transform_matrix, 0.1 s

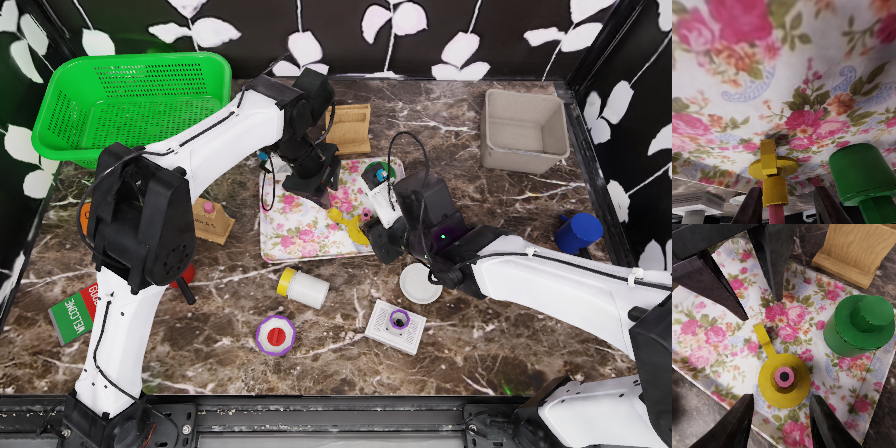R 326 -77 84, 57 41 -71, 59 -81 0, 40. L 392 4 64, -8 -37 -93, 90 -42 9, 36. Camera -3 -2 719, 45 -1 -89, 0 -100 1
right matrix: 0.576 0.586 0.571 0.326 0.413 -0.811 0.415 -0.077 0.706 -0.003 -0.709 0.084; gripper: 0.040
left matrix: 0.420 0.904 -0.080 0.392 0.830 -0.419 -0.368 0.004 -0.367 0.088 -0.926 0.064; gripper: 0.036

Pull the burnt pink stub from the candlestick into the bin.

left matrix: 0.379 0.914 -0.147 0.380 0.841 -0.407 -0.357 0.007 -0.386 0.011 -0.923 0.056
